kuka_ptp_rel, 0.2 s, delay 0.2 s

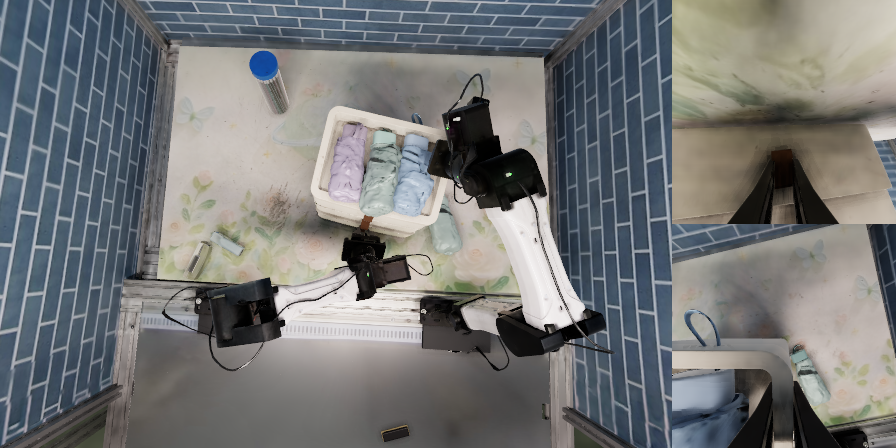R joints 24 94 101 -74 13 32, 351 -196 261, 43 -6 -90, -19 -98 -3, 16. L joints -75 111 70 -36 -39 115, 204 -37 57, 66 0 -75, 6 100 6, 18. Camera 124 24 926, 11 1 -99, 5 -100 -1

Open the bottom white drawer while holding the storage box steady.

R: PTP_REL {A1 0.14, A2 -0.41, A3 -0.49, A4 -0.01, A5 0.50, A6 -0.06}
R: GRIP(11.6)
L: PTP_REL {A1 -4.63, A2 -0.65, A3 -0.58, A4 -4.29, A5 -0.25, A6 -6.21}
L: GRIP(13.0)
